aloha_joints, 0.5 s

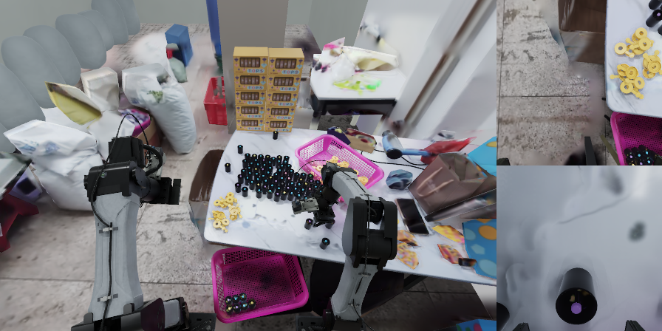R joints -4 113 85 -66 -12 -102, 354 -218 67, -5 21 -98, 99 13 -2, 63. L joints 14 76 99 -83 7 12, 276 276 318, 50 1 -87, 0 -100 0, 92. Camera -96 19 846, 68 2 -74, 3 -100 0
[0.243, 1.332, 1.725, -1.452, 0.117, 0.210, 1.00, -0.068, 1.971, 1.482, -1.147, -0.208, -1.777, 0.68]

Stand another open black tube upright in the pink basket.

[0.243, 1.332, 1.725, -1.452, 0.117, 0.210, 1.00, -0.062, 1.969, 1.445, -1.105, -0.205, -1.773, 0.68]
